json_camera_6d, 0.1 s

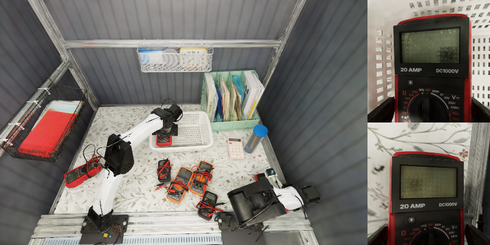R 428 337 804, 11 18 98, 97 -25 -6, 87. L -112 55 955, -18 28 94, 98 7 16, 87. Camera 873, 0 -63 -78
{"right": {"position": [0.428, 0.337, 0.804], "rotation": [-0.232, -0.952, 0.202, 0.967, -0.248, -0.063], "gripper": 0.087}, "left": {"position": [-0.112, 0.055, 0.955], "rotation": [0.017, -0.958, 0.287, 0.984, 0.067, 0.163], "gripper": 0.087}}

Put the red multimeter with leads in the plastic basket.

{"right": {"position": [0.426, 0.341, 0.807], "rotation": [-0.231, -0.947, 0.221, 0.967, -0.249, -0.056], "gripper": 0.087}, "left": {"position": [-0.115, 0.053, 0.956], "rotation": [0.018, -0.967, 0.253, 0.976, 0.072, 0.207], "gripper": 0.047}}
